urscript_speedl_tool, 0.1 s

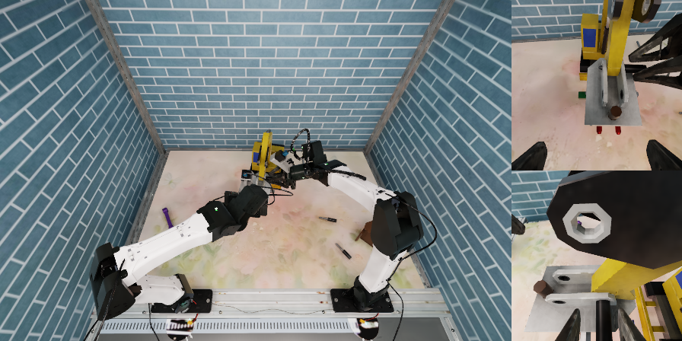R 65 649 508, -89 45 13, 15 2 99, 36. L -17 629 407, 15 60 79, 99 -6 -15, 92. Camera 874, 1 77 64, 100 -1 0

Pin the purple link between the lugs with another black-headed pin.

speedl(in_tool([-0.026, -0.016, -0.039, 0.07, 0.00, -0.05]), a=5) # right
rq_move(154) # right
speedl(in_tool([-0.035, -0.113, -0.072, 0.03, -0.33, -0.17]), a=5) # left
rq_move(11) # left
